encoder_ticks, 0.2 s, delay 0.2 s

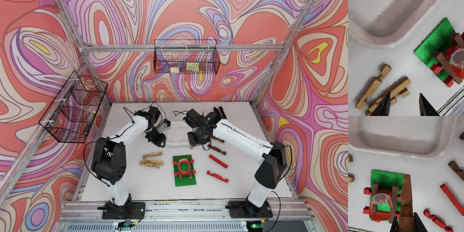R joints 45 102 95 -70 5 33, 281 -52 180, 21 9 -97, 20 -98 -5, 16. L joints -20 102 82 -66 20 18, 302 133 124, -6 -33 -94, -62 -73 30, 33. Camera -121 64 885, 64 0 -77, -1 -100 0
2554,3212,3130,1249,2102,2421,16,1820,3213,2982,1300,2274,2247,33

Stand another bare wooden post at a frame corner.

2538,3300,3181,1179,2060,2468,0,1881,3167,2849,1429,2260,2569,34
